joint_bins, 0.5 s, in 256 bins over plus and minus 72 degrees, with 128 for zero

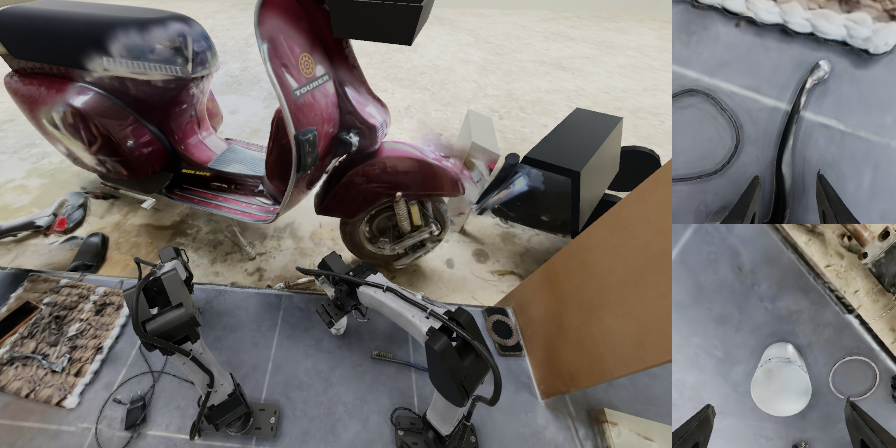R joints 44 101 78 -54 -1 -1, 265 17 372, 15 19 -97, 71 -70 -2, 88. L joints 38 111 71 -35 -31 -68, 260 561 306, -15 55 -82, 94 33 5, 37. Camera -101 -3 1146, 68 5 -74, 8 -100 1

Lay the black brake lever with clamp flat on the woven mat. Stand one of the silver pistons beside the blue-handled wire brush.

129 134 122 137 130 130 245 128 135 126 134 128 131 104
